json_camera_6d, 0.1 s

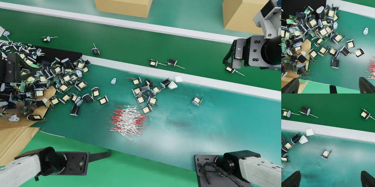R 289 -91 346, 5 -3 100, 100 7 -5, 85. L -346 -61 339, 3 -3 100, 100 0 -3, 85. Camera 557, -1 -41 -91
{"right": {"position": [0.289, -0.091, 0.346], "rotation": [0.067, -0.997, -0.035, 0.996, 0.068, -0.048], "gripper": 0.085}, "left": {"position": [-0.346, -0.061, 0.339], "rotation": [0.001, -0.999, -0.034, 0.999, 0.002, -0.034], "gripper": 0.085}}

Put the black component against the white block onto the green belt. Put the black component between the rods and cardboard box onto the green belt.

{"right": {"position": [0.268, -0.094, 0.361], "rotation": [0.212, -0.973, -0.089, 0.969, 0.221, -0.111], "gripper": 0.085}, "left": {"position": [-0.338, -0.044, 0.350], "rotation": [0.038, -0.997, -0.067, 0.998, 0.041, -0.041], "gripper": 0.085}}
